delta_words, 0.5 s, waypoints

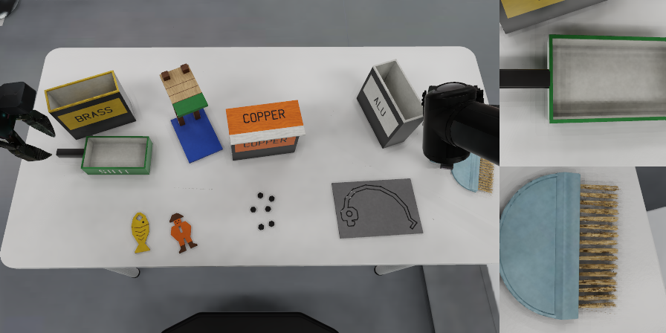R 490 832 348, 41 91 -11, -28 1 -96, 21. L -441 752 348, 26 96 5, -1 5 -100, 41. Camera 848, 1 93 37, 100 -1 0

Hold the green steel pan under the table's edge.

R right 0 tipaway 0 close 14 L right 3 down 43 away 3 tipaway 0 close 11
